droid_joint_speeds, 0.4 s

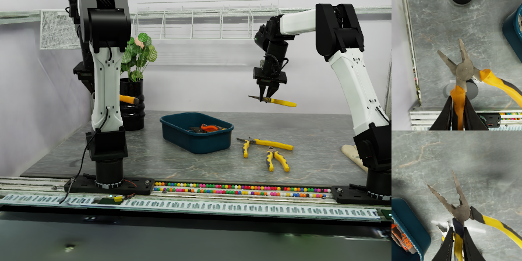R joints 26 126 120 -63 -2 23, 456 -78 125, 28 17 -94, 8 -98 -16, 15. L joints 26 74 69 -72 6 26, 234 396 168, 24 1 -97, -1 -100 -1, 18. Camera -854 29 394, 96 8 -28, 9 -100 0

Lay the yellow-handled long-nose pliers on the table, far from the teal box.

[-0.21, 0.10, 0.15, -0.12, 0.07, -0.13, 1.00, 0.00, 0.00, 0.00, 0.00, 0.00, 0.00, 1.00]
